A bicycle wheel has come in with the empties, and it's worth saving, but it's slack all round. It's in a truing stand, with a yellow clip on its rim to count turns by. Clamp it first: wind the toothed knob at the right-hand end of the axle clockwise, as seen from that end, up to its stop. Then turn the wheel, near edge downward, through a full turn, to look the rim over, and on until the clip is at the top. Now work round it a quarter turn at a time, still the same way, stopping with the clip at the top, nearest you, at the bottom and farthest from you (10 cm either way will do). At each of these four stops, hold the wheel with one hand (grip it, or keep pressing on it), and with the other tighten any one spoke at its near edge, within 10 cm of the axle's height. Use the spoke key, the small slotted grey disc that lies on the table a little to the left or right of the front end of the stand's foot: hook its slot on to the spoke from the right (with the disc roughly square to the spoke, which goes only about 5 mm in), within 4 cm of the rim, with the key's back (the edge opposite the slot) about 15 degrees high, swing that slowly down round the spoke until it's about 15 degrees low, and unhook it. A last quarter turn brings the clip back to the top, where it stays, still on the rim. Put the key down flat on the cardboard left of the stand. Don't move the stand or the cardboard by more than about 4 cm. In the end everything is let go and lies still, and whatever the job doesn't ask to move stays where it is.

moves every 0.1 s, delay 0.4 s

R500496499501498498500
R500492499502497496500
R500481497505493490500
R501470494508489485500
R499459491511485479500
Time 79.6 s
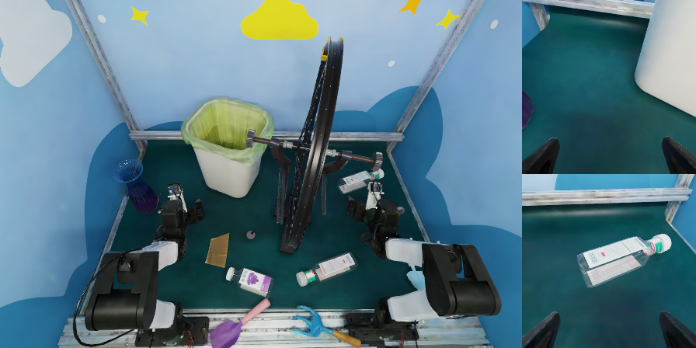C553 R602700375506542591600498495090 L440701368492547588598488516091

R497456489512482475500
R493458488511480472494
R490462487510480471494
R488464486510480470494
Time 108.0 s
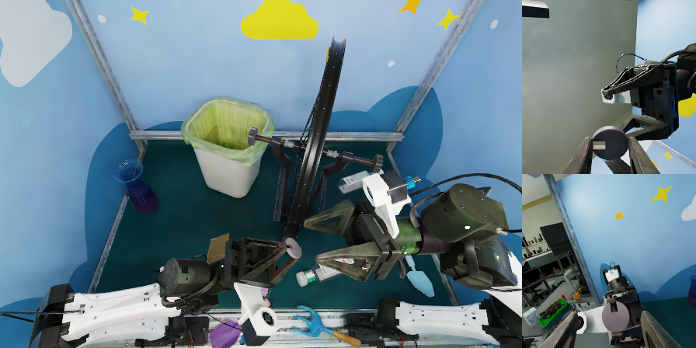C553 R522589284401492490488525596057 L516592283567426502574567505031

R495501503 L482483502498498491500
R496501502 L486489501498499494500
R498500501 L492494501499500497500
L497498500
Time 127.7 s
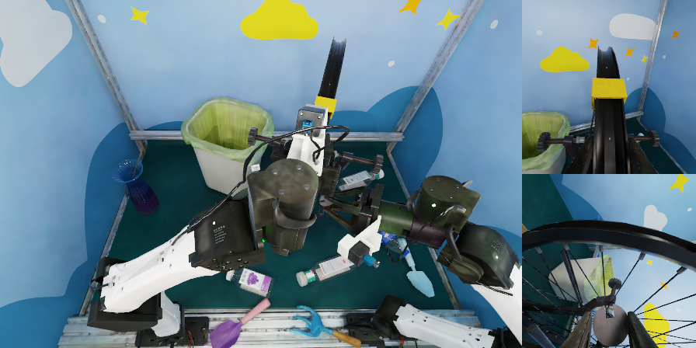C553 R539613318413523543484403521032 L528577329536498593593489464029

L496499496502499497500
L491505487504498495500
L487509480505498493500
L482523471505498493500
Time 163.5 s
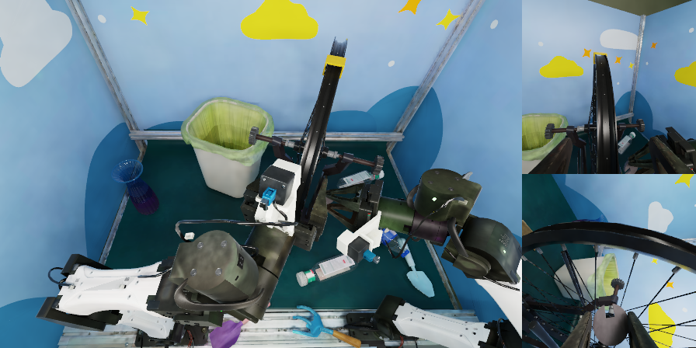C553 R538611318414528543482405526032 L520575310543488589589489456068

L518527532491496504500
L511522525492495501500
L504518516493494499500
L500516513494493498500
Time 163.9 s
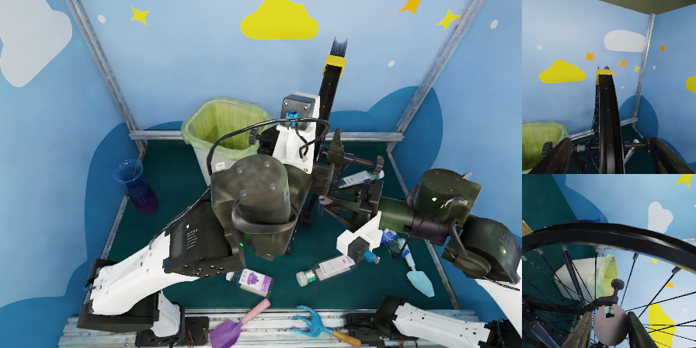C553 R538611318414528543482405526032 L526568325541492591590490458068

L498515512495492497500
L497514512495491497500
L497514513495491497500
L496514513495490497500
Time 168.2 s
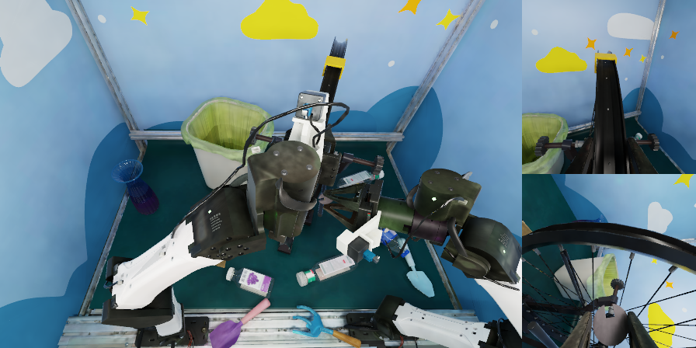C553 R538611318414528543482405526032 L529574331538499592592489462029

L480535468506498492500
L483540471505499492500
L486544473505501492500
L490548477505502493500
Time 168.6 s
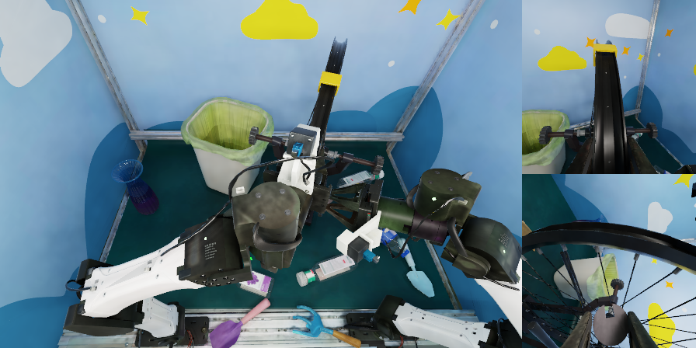C553 R538611318414528543482405526032 L526583322539495592591491460029

L493551479505503493500
L496554484505504495500
L498557487505504495500
L500560493504504497500
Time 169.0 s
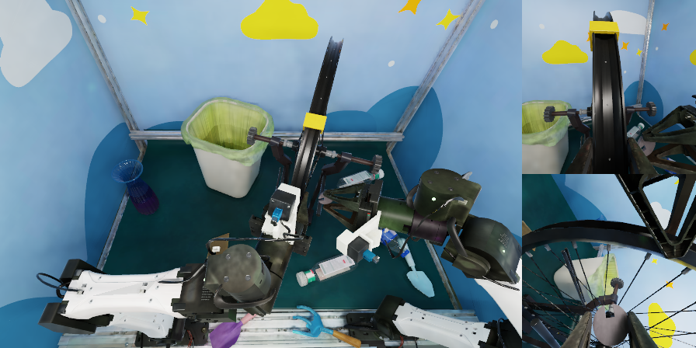C553 R538611318414528543482405526032 L521600312540490591591494459029

L501562498504504498500
L503562504504503499500
L506564508504503500500
L508565514504502502500
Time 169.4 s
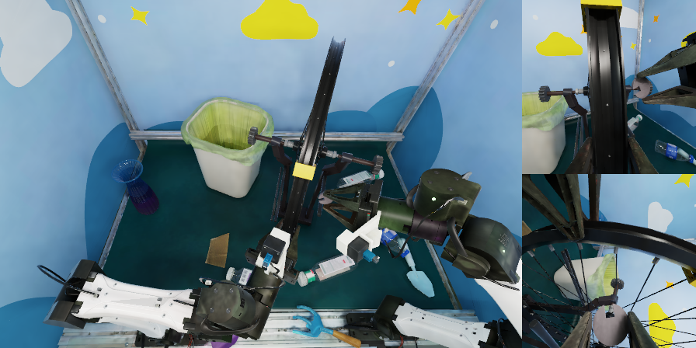C553 R538611318414528543482405526032 L521620306544486589589498455029

L509565519504502503500
L510558522504503504500
L510552523504503505508
L508535517503504503500
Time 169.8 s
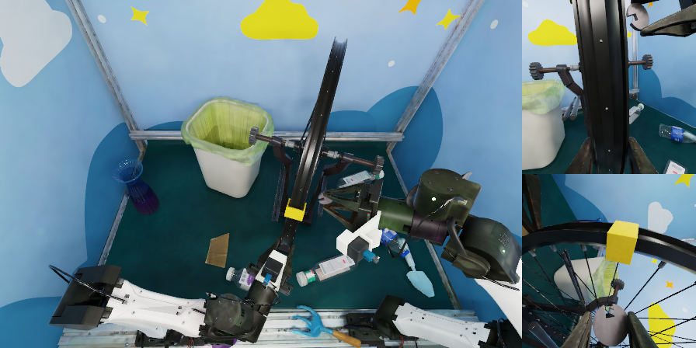C553 R538611318414528543482405526032 L521642307546485588589504454029

L506523512503504501500
L504510505502505499500
L503505501502505499500
L502503500502505500500
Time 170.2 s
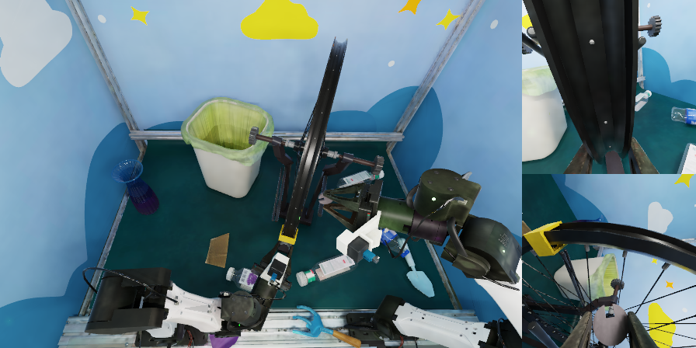C553 R538611318414528543482405526032 L524662315545487588589511456030

L502503500502504500500
L502502500502504500500
L502503500502504500500
L502502499501503500500
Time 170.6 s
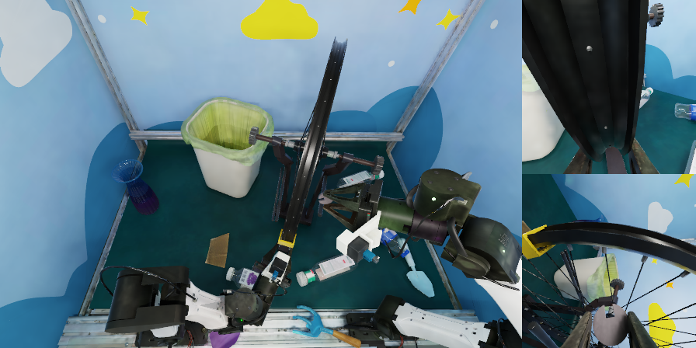C553 R538611318414528543482405526032 L524665317545487588589512456030

L502502499
L502501499
L502501499
R496500501502496500500 L502501499
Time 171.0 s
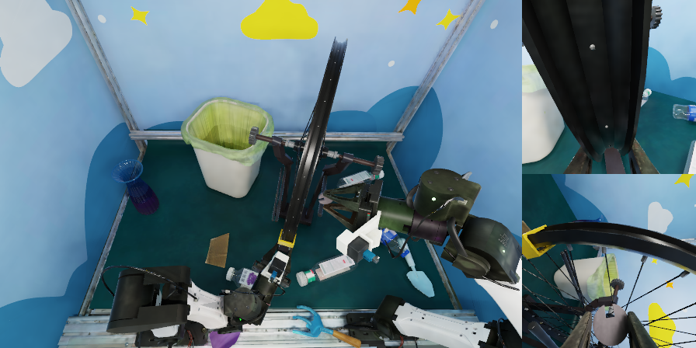C553 R538611318414528543482405526032 L524665317547485587588512455030

R492499502503492501500 L502501499
R487500501503492501500 L502500499
R484500499503493501500 L502500499
R482501496503495501500 L502500499
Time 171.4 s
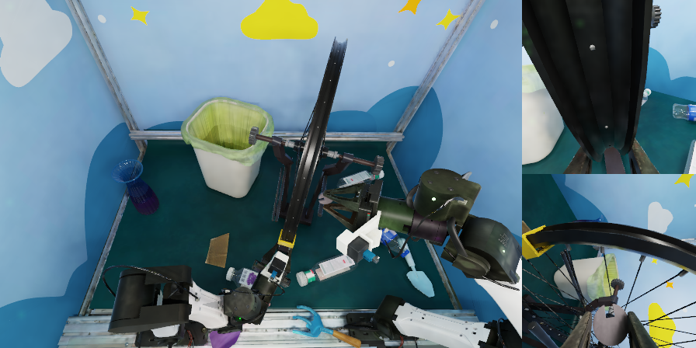C553 R538611318414528543482405526032 L524666317547485587588512454030

R481502496503496500500 L501500499
R486499497503499501500 L501500499
R490498501 L501500499
R495499503 L501500499
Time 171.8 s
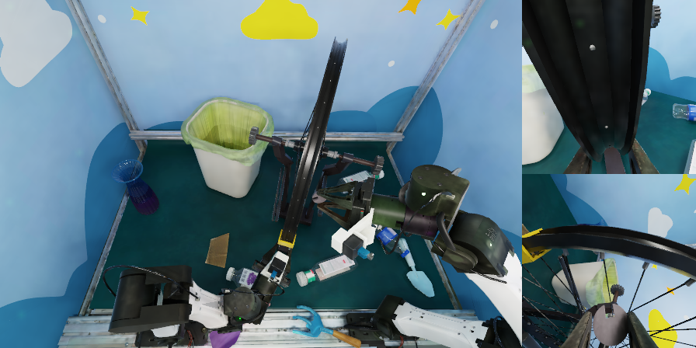C553 R534613319412528538481405525032 L524666317547485587588512454030

R498498504 L501500499
R500498503 L501500499
R500498502
R500498501
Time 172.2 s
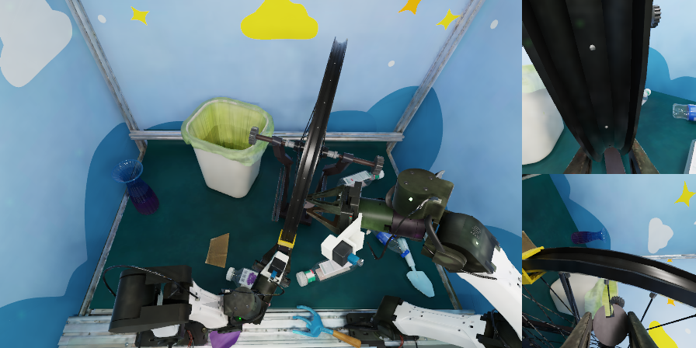C553 R529614316410527535480405522032 L524666317547485587588512454030

hold
hold
hold
hold
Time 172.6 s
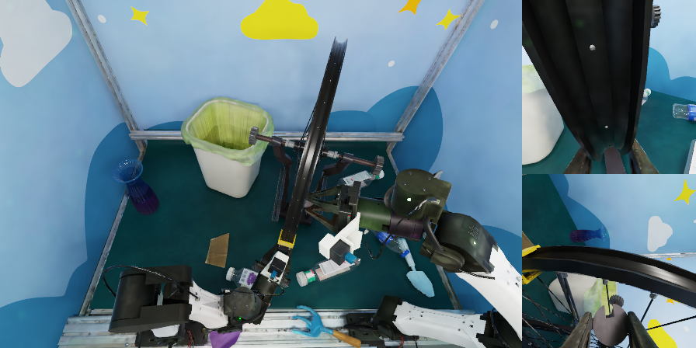C553 R529613317411527536481404522032 L524666317547485587588512454030

hold
R499500500
R497501500
R495502500
R493503500
R493503501
R494502501
R495502501
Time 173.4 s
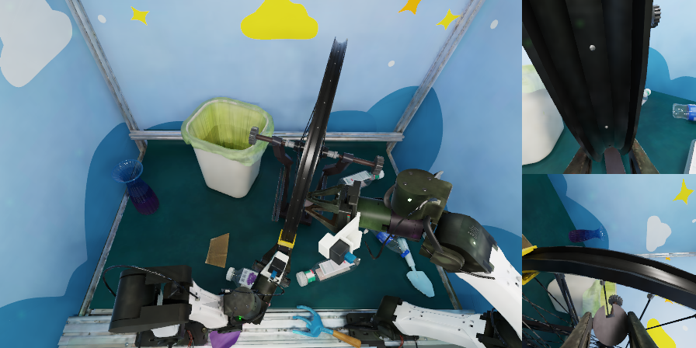C553 R529613317411526537481404522032 L524666317547485587588512454030

R495502501
R495502501
R496501502
R497501502
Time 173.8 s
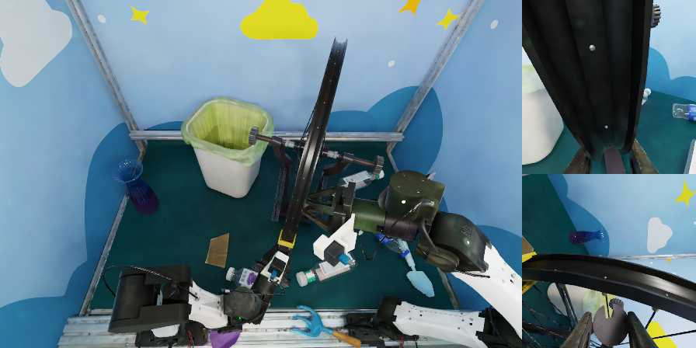C553 R526614317410526536481404522032 L524666317547485587588512454031

R498500502
R498500502
R498500502
R498500502
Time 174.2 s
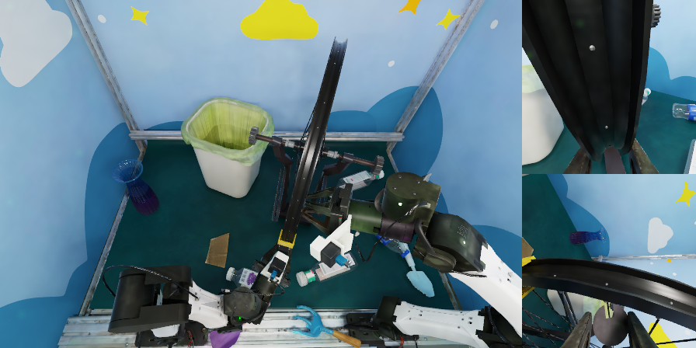C553 R525614316411526536481404522032 L524666317547485587588512454031

R498500502
R498500502
R498500501
R498500501
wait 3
R500497502501501502500
R500494502501501505500
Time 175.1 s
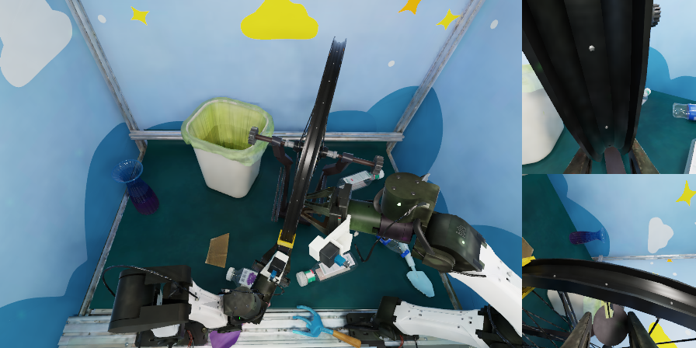C553 R525615316411526536481404522032 L524666317547485587588512454031

R500492503502503509500
R500489503503504513500
R501489503503505515500
R502489502503505515500
R502488502503504515500
R502488502503504515500
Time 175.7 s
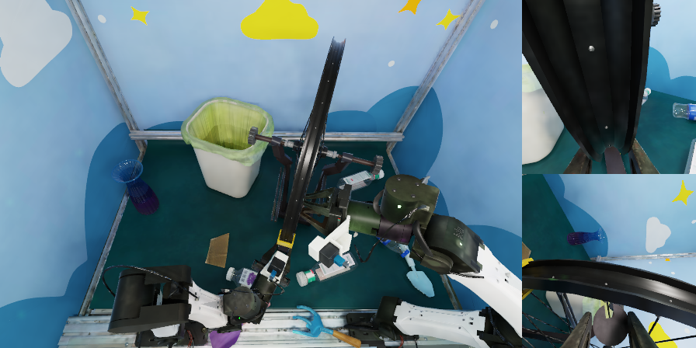C553 R525615316410523537485404522032 L524666317547486587588512454031

R502488501503504516500
R503488501503504516500
R503488501503504516500
R504488501503503516500
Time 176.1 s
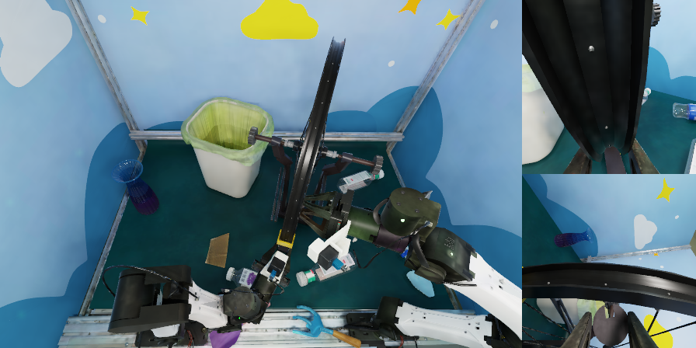C553 R525615316409512541497402521032 L524666317547486587588512454031

R504487501503504516500
R505487500503503516500
R505486500503504516500
R506486500503503517500
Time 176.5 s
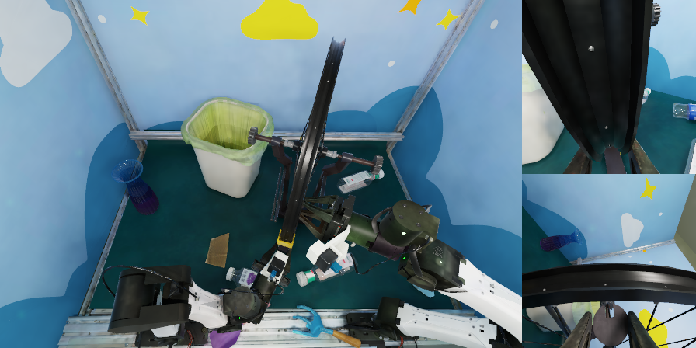C553 R525615316410499543510402519032 L524666317547486587588512454031

R506487499503503517500
R507486499503503517500 L502499499
R506488499503503515500
R505491499502502514500
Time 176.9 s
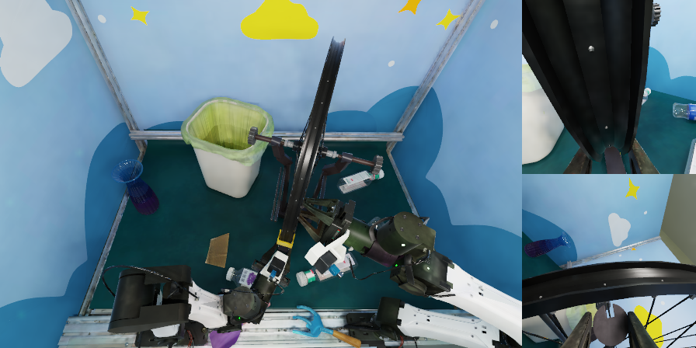C553 R525616316412488546523404518032 L524666317547486587588512454031

R503495499501501510500
R502498498501501506500
R502498498
R502498499
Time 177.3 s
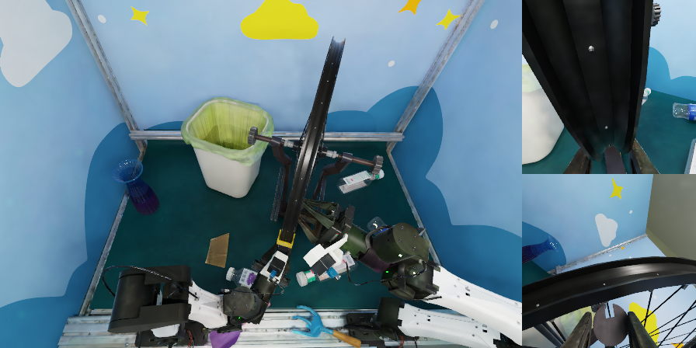C553 R525616316415476547535408516032 L524666317547486587588512454031

R501499499
hold
R501499499
R501498499
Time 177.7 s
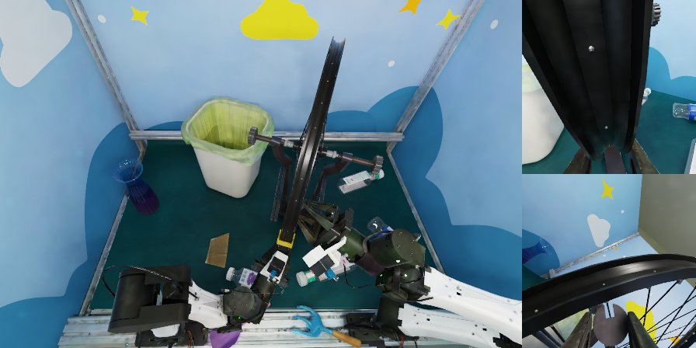C553 R525616316418470548541410515032 L524666317547486587588512454031

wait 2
R505501499
R509502499500499498500
R521504499499498492500
R531505498498497485500
R530504497497496475500
R522501493496494468500
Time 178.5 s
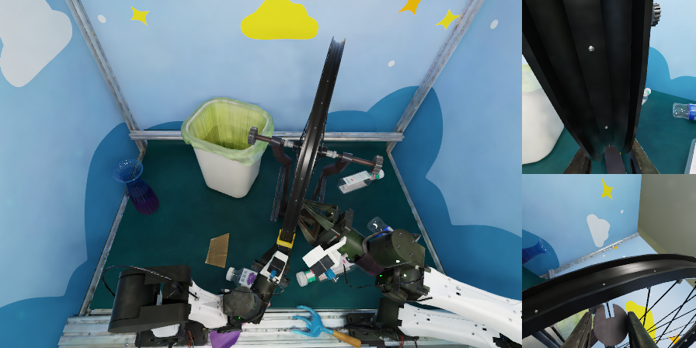C553 R525616316418470548541410514032 L524666317547486587588512454031

R510506491496494462500 L498500499500500500531
R504519491494494458500 L497500499500500500531
R499533495493496460500 L489499497499496500518
R502536496493497465500 L480497498498491500500
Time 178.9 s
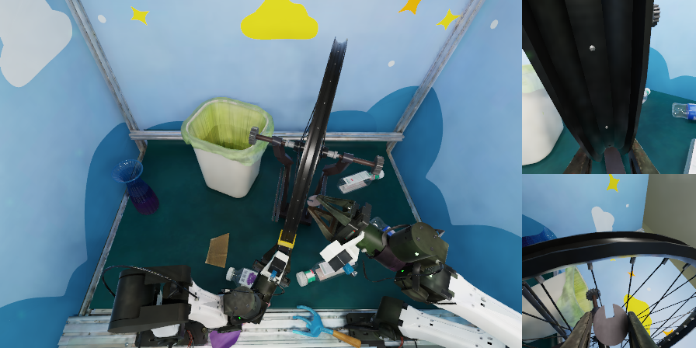C553 R535613318416478550532406513032 L524666317548485587588513454031

R505533495495498475500 L470486485497488499500
R508523494497499485500 L463477473496487499500
R508514493499499491500 L461463465496488499500
R508505494500499495500 L463457464495488501500
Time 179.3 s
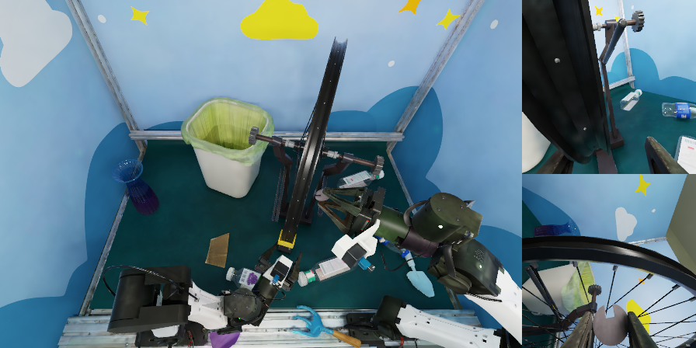C553 R535608317412505547502401515032 L527665314554484583584514448061

R508501495 L469446480493486502500
R508499495 L475437491491486501500
R506497495 L480434505490486502500
R505497497 L488438510490487505500
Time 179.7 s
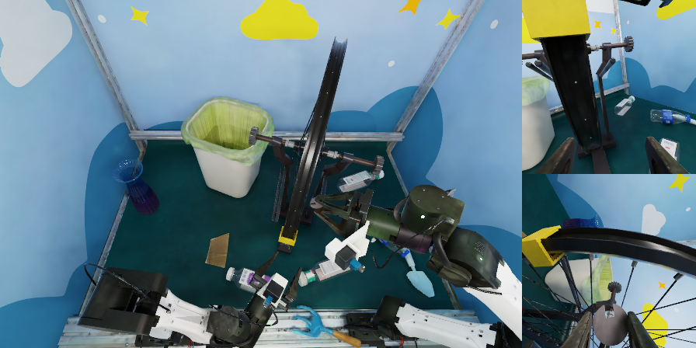C553 R535616317413521545486403519032 L524654300556481581583511445061

R502499499 L495447516491489509500
L500454519491490511500
L502462524491491512500
L502468529491491511500
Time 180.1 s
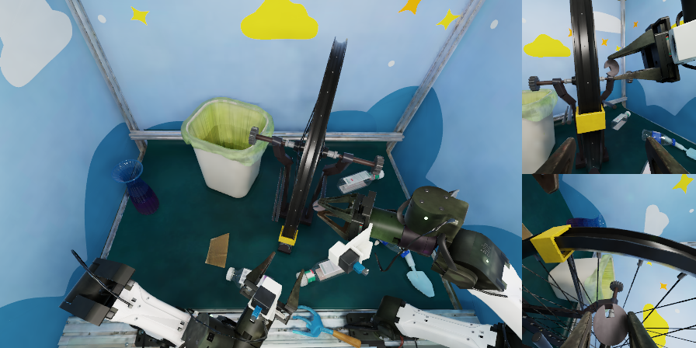C553 R536616316414523545484403518032 L520626292551479583585498447061

L503471533491491510506
L506471534491492509506
L511469542491492508505
L512468549490492507500
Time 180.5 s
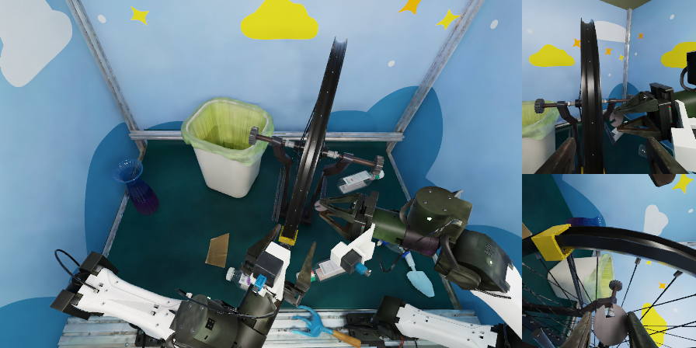C553 R537616316414523545484403518032 L520601296549483586586493449061

L511482553491491506500
L510497551492492506500
L510514545493493507500
L510516542493494506500
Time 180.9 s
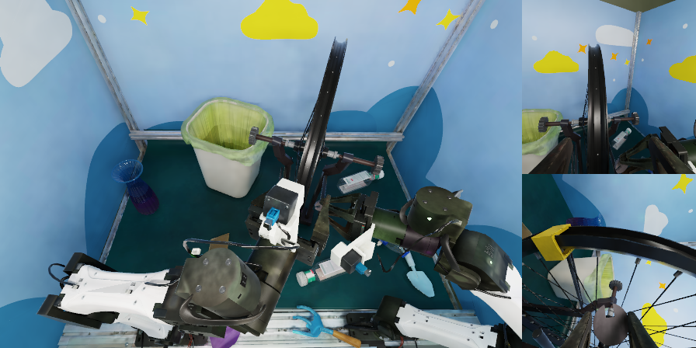C553 R537616316414523545484403518032 L523581307545488588588489454068

L504514532494494504500
L497509525495494501500
L490507517496493500500
L486503513497491499500
